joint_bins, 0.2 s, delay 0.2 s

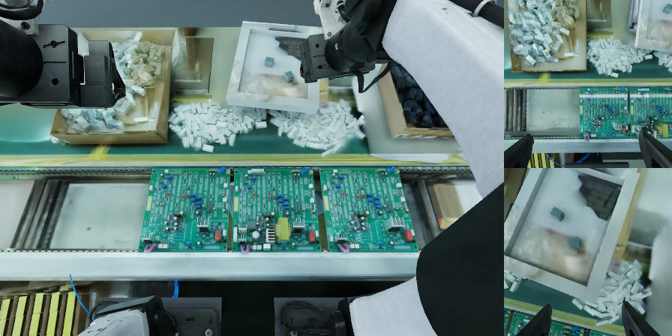R joints 2 98 85 -45 -6 -9, 433 -128 184, 53 13 -84, 22 -98 -1, 60. L joints 12 76 98 -84 6 11, 271 201 311, 48 -1 -88, 0 -100 1, 92. Camera 51 -4 556, 43 0 -90, 0 -100 0

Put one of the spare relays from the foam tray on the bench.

130 138 128 139 126 125 144 128 128 128 128 128 128 255
